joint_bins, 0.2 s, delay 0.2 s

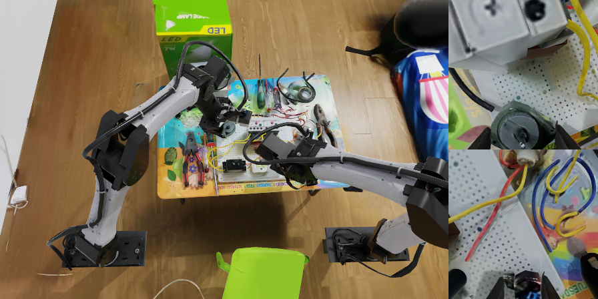R joints 53 101 62 -47 20 80, 233 -151 35, 30 -14 -94, -45 -89 -1, 32. L joints -35 135 114 -62 26 73, 355 31 47, -15 -42 -90, -94 34 1, 57. Camera -10 52 854, 34 -2 -94, -2 -100 1

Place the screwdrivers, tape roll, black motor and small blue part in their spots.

128 128 128 128 128 128 51 128 128 128 128 128 128 88
